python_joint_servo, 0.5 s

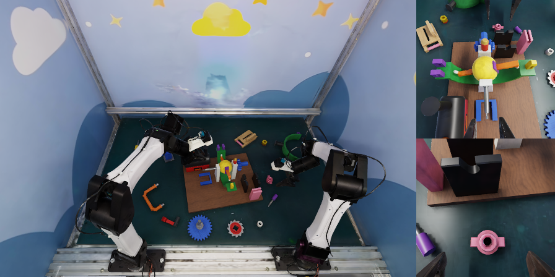R joints -13 116 75 -65 -41 -113, 328 -272 50, -3 68 -73, 100 6 2, 82. L joints -19 96 83 -49 40 50, 334 68 204, 12 -72 -68, -99 -16 0, 23. Camera -132 60 879, 64 -2 -77, -1 -100 2
right.servo_j([-0.235, 2.030, 1.316, -1.128, -0.708, -1.975])
right.gripper.move(0.082)
left.servo_j([-0.334, 1.678, 1.443, -0.848, 0.700, 0.867])
left.gripper.move(0.023)

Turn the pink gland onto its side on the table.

right.servo_j([-0.198, 2.061, 1.268, -1.022, -0.715, -1.916])
right.gripper.move(0.083)
